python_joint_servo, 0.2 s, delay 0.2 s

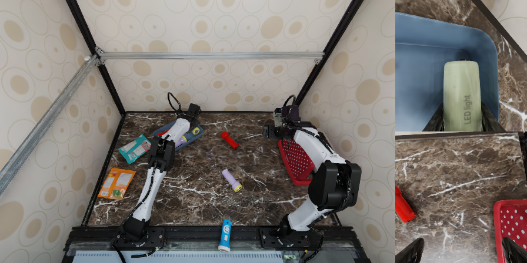R joints -2 96 80 -39 1 0, 437 -321 172, 56 -2 -83, -4 -100 0, 93. L joints -21 154 138 -40 -12 -59, 609 105 32, 58 0 -82, 54 -75 38, 36. Camera -124 68 879, 63 -1 -78, 0 -100 1
right.servo_j([-0.043, 1.679, 1.389, -0.683, 0.011, 0.004])
right.gripper.move(0.093)
left.servo_j([-0.369, 2.687, 2.401, -0.702, -0.216, -1.032])
left.gripper.move(0.036)

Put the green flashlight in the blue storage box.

left.servo_j([-0.368, 2.696, 2.403, -0.696, -0.240, -1.048])
left.gripper.move(0.000)
